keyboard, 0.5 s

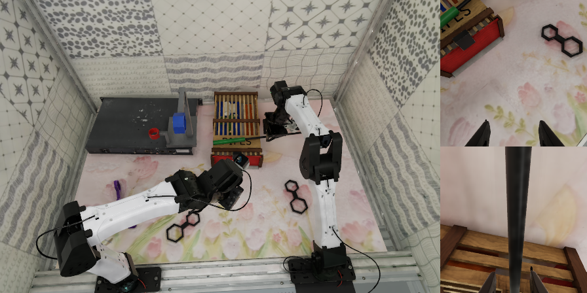R 173 849 630, -23 97 5, 17 9 -98, 33. L 25 737 352, 41 79 46, 74 0 -67, 46. Camera 928, -2 82 57, 100 2 0

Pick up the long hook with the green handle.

R> r1 s1 x33 L> x1
